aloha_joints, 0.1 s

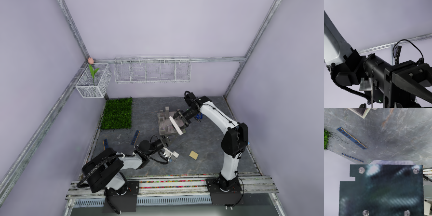R joints 25 112 104 -71 -46 78, 319 -25 196, -19 71 -68, -79 -52 -32, 69. L joints -49 84 21 77 16 105, 219 -17 243, 41 -89 22, 38 -6 -92, 25. Camera -110 73 889, 63 -2 -77, -3 -100 0
[-0.851, 1.471, 0.365, 1.342, 0.280, 1.838, 0.27, 0.430, 1.963, 1.816, -1.244, -0.809, 1.369, 0.74]

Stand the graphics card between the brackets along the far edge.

[-0.864, 1.506, 0.419, 1.352, 0.239, 1.842, 0.27, 0.430, 1.963, 1.816, -1.244, -0.809, 1.369, 0.29]
